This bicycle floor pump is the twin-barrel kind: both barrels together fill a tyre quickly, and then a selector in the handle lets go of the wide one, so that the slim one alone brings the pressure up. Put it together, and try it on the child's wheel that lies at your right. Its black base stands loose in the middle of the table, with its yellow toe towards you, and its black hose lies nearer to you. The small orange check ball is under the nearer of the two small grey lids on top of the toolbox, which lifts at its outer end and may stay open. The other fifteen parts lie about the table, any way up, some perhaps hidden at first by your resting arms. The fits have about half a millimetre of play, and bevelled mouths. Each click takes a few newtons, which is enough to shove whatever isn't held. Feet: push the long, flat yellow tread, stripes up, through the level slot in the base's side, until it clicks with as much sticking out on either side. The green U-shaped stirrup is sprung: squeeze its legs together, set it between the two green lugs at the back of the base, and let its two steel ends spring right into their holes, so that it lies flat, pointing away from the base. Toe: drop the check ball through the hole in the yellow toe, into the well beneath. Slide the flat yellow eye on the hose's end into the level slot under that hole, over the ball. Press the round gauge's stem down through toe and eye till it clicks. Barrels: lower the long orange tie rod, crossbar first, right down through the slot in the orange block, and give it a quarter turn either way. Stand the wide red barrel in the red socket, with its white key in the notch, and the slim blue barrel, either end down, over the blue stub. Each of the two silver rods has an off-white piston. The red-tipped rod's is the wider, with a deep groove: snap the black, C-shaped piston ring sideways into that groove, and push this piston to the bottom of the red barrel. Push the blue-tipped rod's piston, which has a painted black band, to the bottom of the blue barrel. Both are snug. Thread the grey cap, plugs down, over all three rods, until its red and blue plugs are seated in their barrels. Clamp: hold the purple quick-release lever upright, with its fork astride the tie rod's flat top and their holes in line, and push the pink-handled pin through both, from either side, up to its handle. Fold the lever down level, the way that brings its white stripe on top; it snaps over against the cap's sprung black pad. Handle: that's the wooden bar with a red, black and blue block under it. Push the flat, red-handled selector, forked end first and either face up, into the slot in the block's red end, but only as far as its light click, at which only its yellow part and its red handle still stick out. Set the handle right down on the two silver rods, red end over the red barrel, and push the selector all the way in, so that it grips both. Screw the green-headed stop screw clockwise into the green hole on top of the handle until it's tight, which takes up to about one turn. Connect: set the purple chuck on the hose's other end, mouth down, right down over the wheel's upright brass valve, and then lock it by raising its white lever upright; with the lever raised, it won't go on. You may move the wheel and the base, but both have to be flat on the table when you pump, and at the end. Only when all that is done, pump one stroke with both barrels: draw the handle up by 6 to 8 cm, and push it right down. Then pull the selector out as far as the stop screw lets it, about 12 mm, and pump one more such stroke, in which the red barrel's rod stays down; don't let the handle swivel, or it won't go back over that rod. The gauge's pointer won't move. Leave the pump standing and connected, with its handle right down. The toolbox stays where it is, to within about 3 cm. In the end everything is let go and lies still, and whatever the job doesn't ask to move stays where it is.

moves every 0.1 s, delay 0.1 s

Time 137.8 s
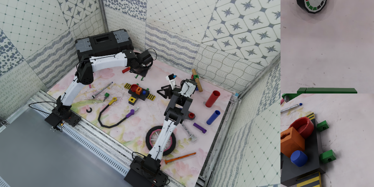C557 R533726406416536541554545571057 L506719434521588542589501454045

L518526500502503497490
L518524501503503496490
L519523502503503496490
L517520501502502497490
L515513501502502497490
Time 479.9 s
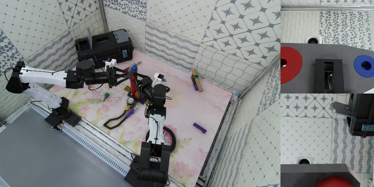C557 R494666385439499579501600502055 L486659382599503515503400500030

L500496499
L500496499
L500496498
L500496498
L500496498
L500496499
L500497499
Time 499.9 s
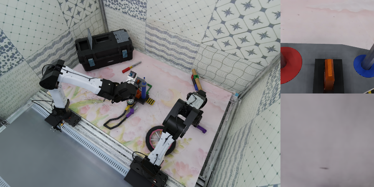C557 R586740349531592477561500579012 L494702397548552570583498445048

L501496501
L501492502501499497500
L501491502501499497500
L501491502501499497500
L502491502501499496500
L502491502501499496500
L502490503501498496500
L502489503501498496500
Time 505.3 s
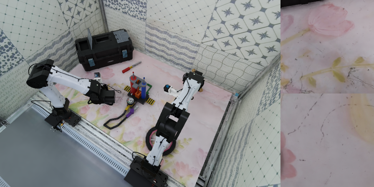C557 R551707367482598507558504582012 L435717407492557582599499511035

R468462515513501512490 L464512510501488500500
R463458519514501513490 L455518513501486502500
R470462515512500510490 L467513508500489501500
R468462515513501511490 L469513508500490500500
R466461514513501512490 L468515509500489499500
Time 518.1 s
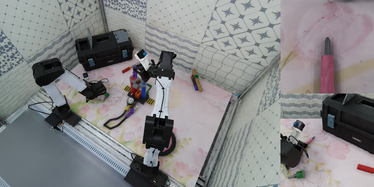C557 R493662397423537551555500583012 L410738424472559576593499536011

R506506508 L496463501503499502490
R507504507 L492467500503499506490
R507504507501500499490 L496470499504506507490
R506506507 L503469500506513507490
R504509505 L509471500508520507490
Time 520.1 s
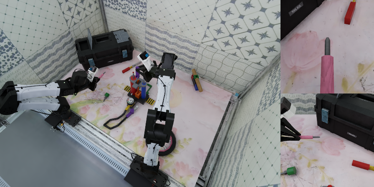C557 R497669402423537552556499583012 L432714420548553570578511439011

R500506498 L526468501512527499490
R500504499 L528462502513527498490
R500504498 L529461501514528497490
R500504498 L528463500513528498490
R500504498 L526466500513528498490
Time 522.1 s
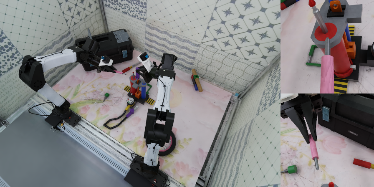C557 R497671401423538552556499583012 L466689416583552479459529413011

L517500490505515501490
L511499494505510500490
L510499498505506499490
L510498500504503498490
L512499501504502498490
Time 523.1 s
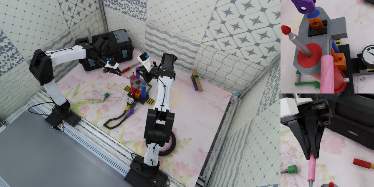C557 R497671401423538552556499583012 L473692411578554467446528421011

L508495508505499498490
L507495508505499498490
L506495507505499498490
L506496507505499498490
L505496507505499498490
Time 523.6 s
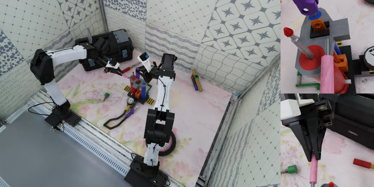C557 R497671401423538552556499583012 L474692412578553467447529421011

L505496506505499498490
L505496506505499498490
L505496506505499498490
L505496506505499499490
L505496506505499499490
L505496506505499499490
L505496506505499499490
L505496506505499499490
L504497506504499499490
L503499505503499499490
L501501504
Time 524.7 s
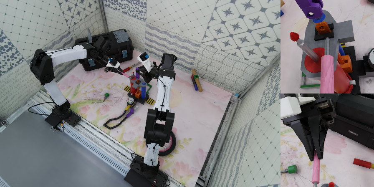C557 R496671401423538552556499583012 L475691413579553468447532421011

L501501503
L500501503
L500502502
L500501502
L500501502
L500501502
L500501502
L500501502
R501504500 L502503502
R501507500 L503504502
R501509500 L505506501
R501508501 L505507500
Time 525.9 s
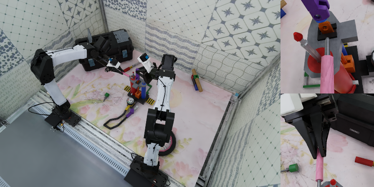C557 R497674401423539551556502583012 L476691413579553469447533422011

R501506502503500500490 L506508500
R501504503504500499490 L505509500
R501502503504500499490 L505510500499500501490
R501501503504500499490 L504511499
R501503503504500499490 L502509499
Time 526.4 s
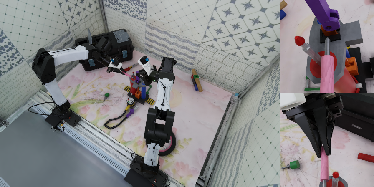C557 R497677401423539550555503583012 L479693413579553469447533422011

R501503503504500499490 L501506499
R501503503504501499490 L499505499
R501502503504501499490 L499505499
R501499503504501499490 L499505499
R501497503503501499490 L499506499
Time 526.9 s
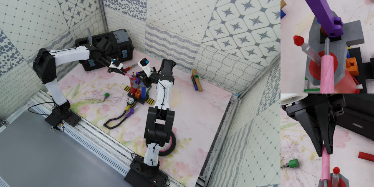C557 R496680401422538550555501584012 L479693413579553469447533422011

R502497502 L499505499
R502497502 L499506499
R502497502 L499506499
R501497502 L499506499
R501497502 L499506498
R501497502 L499506499
R501497502 L499506499
R501497502 L498506499
R501497502 L498506499
R501497502 L498506499
R501498501 L498506499
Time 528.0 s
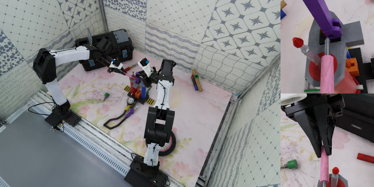C557 R496680401422537551555501583012 L479693413579553469447533422011

R502497501 L498506499
R502498501 L498506499
R501497501 L499505499
R501497501 L499503499
R501497501
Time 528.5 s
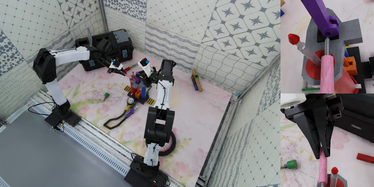C557 R496680401422537551555501583012 L479694413579553469447532422011

R501497501
R501497501
R501497501
R501497501
R501498501
R501497500
R501498500
R500497499
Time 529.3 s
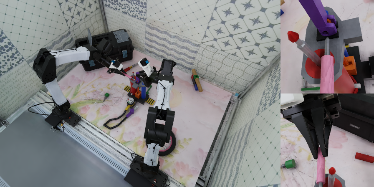C557 R497680401423538552556500583012 L479694413579553469447532422011

R500498499
R498497499 L502500500
R497497499500499499490 L503500500
R498497499 L505501500
R499497499 L506501500
R500497499 L506501500
R500497499 L506501500
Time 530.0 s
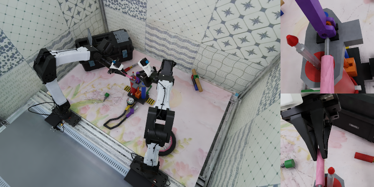C557 R497680402423538552556500583012 L480695412578553468447532422011

R500497499 L504500501
R500497499 L503499501
R500497499 L502500501
R499497499 L502500501
R499497499 L502500501
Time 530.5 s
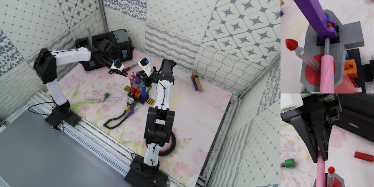C557 R497680401424539552556500583012 L481695412579553469447532422011

R499497500
R499497500
R499497500
R499497500
R499498500
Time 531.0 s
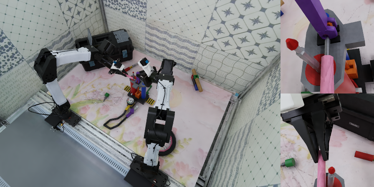C557 R497680401424539552556500583012 L481695412578553469447532422011

R499498500
L501498501
L501498501
L501498501
L501498501
L500497501
L501497501
L501497501
L500497501
L500497501
L500497501
L500497501
L500497501
L500498501
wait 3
L500498501
R498499500 L499497502
L500497501
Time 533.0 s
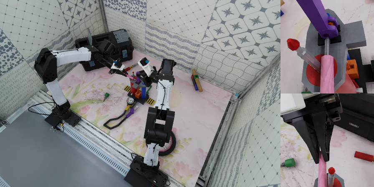C557 R497680401424539552556500583012 L481694412579553469447533422011

L501499498
L501501497
L502501497
L502501497
L501501498
hold
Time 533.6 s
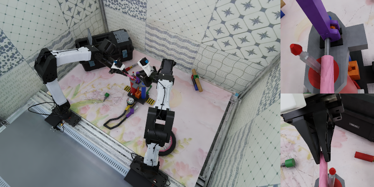C557 R497679401424539552556499583012 L482694412579553469447533422011

hold
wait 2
L502501498
L503501497
L503501497
L504501497
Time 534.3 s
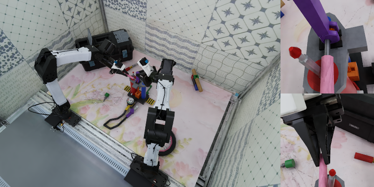C557 R497679401424538552556499583012 L482694411579553469447532422011

L504501497
L504501497
L504502497
L505502496
L504501497
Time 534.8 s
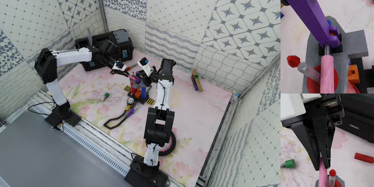C557 R497679401424538552556499583012 L484694410578554469447532422011

L502501498
hold
hold
hold
hold
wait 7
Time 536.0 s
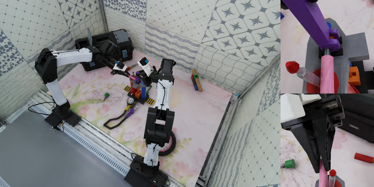C557 R497679401424538552556499583012 L484694410579554469447533422011

hold
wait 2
L501501498
L503501497
L505501496
L505501496
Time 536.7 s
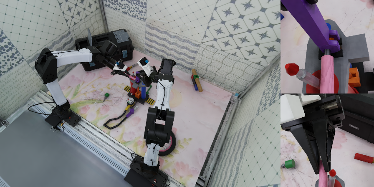C557 R497679401424538552556499583012 L485694410579553469447532422011

L506501496
L505501496
L504501497
L502501498
L502501498
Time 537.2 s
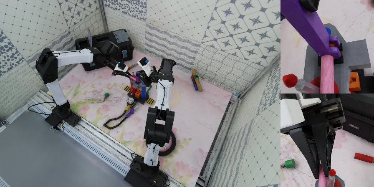C557 R497679401424538552556499583012 L486694409579553468447532421011

L502501498
L502501498
L502501498
L502501498
L502501498
L502501498
L502500498
L501501498
L501501498
L501501498
L501500498
L501500498
L501500498
L501500498
L501500498
L501500498
hold
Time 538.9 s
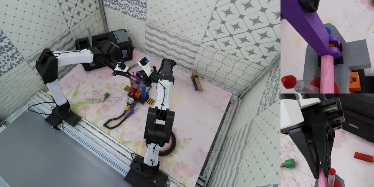C557 R497679401424539552556499583012 L487694409579553469447532421011

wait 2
R498500497505500497490 L499500500
R496501494510500494490 L498501501
R494501492515500490490 L498501501
R493501493517500488490 L498500502
R493502494517500487490 L498501503
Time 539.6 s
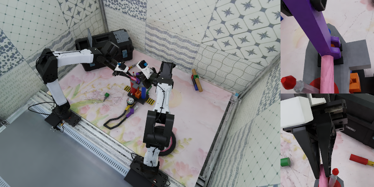C557 R496679399426537557555485582012 L487694408579553469447532422011

R494502494517500487490 L498501503
R494503494517500487490 L498500503
R494504494518500487490 L498501503
R494504495518500488490 L498500503
R494504495518501488490 L498501503
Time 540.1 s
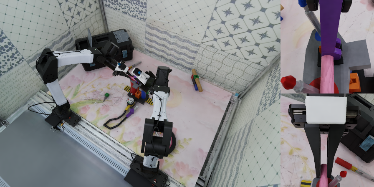C557 R494680395431534564551459576012 L487694408579553469447532422011

R494505495517501488490 L498500503
R494506495517501487490 L498500503
R495506496517501487490 L498501503
R495507496518501487490 L498501503
R495509496518500487490 L498501503
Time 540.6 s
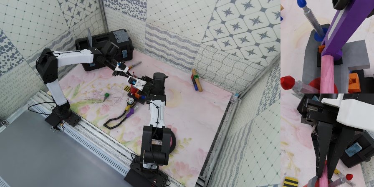C557 R492682392436529571543437564012 L487694408579553469447532422011

R495511496518500487490 L498501503
R495513496517500487490 L498501503
R494515496517501487490 L498501503
R494517496517501487490 L498501503
R495519497516501487490 L498501503
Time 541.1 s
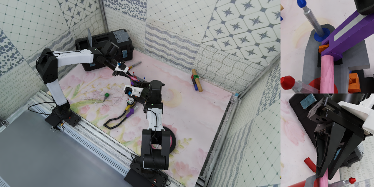C557 R490686390440521578531417546012 L487694408579553469447532422011

R495521497515500487490 L498501503
R495523497514500487490 L498501503
R496524498514500487490 L498501504
R497524499513500487490 L498501504
R497522500508500490490 L498501504
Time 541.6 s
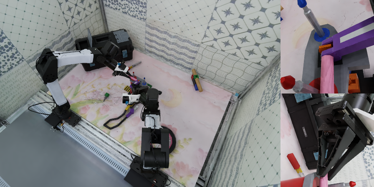C557 R489690388443511581516405525012 L487694408579553468447532422011

R498521501507500491490 L498501504
R498522501508501491490 L498501503
R499521501506501492490 L498501503
R499521502507501492490 L498501503
R499522502507501491490 L498501503
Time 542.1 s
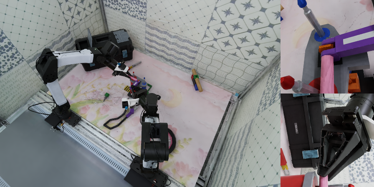C557 R489692388444505583506401510012 L487694408579553469447532422011

R499521502506501492490 L498501503
R499518501502501495490 L498501502
R499516501498501497490 L498501502
R499515502497501499490 L498501502
R499515502496501499490 L498501502
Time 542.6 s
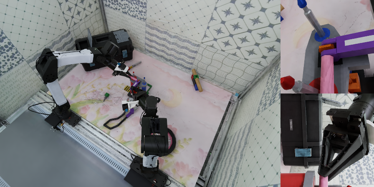C557 R488694388444501583500400501012 L487694408579553469447532422011

R500514502496501499490 L498501502
R499514502495501500490 L498501502
R499514502495501500490 L498501502
R499514501495501500490 L498501502
R500514502495501500490 L498501502
R500514502495501500490 L498501502
R500514502495501500490 L498501502
R499514502495501500490 L498501502
R500514502495501500490 L498501502
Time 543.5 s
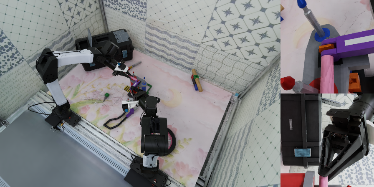C557 R488694388444501583499400501012 L487694408579553469447533422011

R500514502495501500490 L499501502
R500514501495502500490
R501514501495502500490
R501514502495502500490
R501514502495501500490
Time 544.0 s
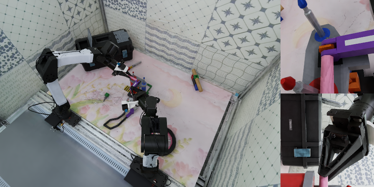C557 R488694388444501583499400500012 L486694408579553468447533422011

R501514502495501500490
R501514501494501501490
R501513501494501501490
R501513501494501501490
R501514501494501501490
R501514501494501501490
R501513501494501501490
R501510501496501501490
R502507501497501500490
R502504501498501500490
R502502501499501500490 L501501500
R502500501500501500490
R502500501500501500519 L500501500500500500518
R502500501500501500519 L500501501500500500518
R503500501500501500516 L500501501500500500515
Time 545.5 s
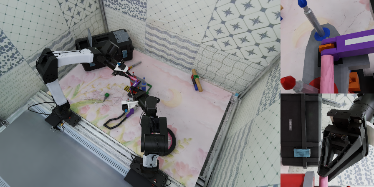C557 R487694387443501582499400500029 L486696409578554468446531421027

R505500502 L501496500
R505500502 L501492499501501497500
R506500502 L501491499501501497500
R506500502 L501491500502501497500
R506500502 L501491500502501496500
R506500502 L502491500502501496500
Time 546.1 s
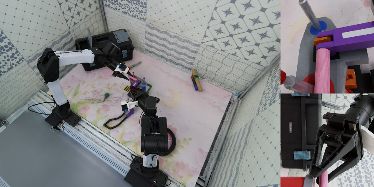C557 R487694387442501582499400500029 L486697408577555468446529421027

R506500502 L502490500502501496500
R506500502 L502490499502501496500
R505500502 L502491500501501496500
R504500502 L502490500501501496500
R503500501 L502490500501501496500
R502500501 L502490499502501496500
R502500501 L502490499502501496500
R502500501 L502490499502501496500
R502500501 L502490500502501496500
R502500501 L502490500502500496500
L502490500501500496500
L502490500501500496500
L502490500502500496500
L502490500502501496500
L502491500502500496500
L501490501501500496500
L501490500501500496500
L501491500501500496500
L502491499501501496500
L502491499501501496500
L502491499501501497500
L502491499501501496500
R508500488 L491482504501500497500
R517500477 L481474508501500497500
R529499473499502503521 L471470511500498496510
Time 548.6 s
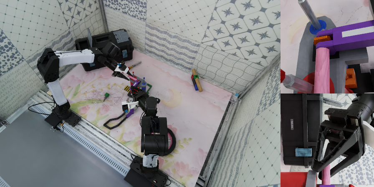C557 R491697385446503584499400503029 L484697410576556468446528421027

R532493475500501506520 L465467511500495495510
R523493483499499506511 L472469503500497494506
R522494492497499510500 L475484499498494494500
R525494500496500514500 L478501498495490495500
R523495502496500514500 L481507499494489495500
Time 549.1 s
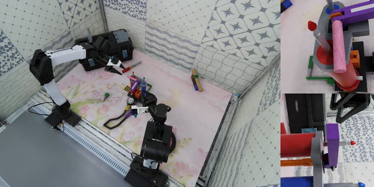C557 R505696380452501588507400506049 L473694415579556475454528415037

R528498506494501516500 L484503506496486494500
R530495509494502517500 L487498511498483492500
R526492510495501515500 L489496511499484492500
R530494510494502516500 L489499514499483493500
R532496511493502518500 L490500518500481493500
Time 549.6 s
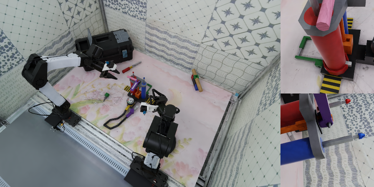C557 R519698382459501591526404512049 L466701416583554486471520406037

R527498510493501516500 L491500517500483493500
R530499510493502517500 L492500519500482493500
R531500510492502518500 L494499523500481493500
R528502509492502517500 L495498521501482493500
R532503510491503518500 L496499524500481493500
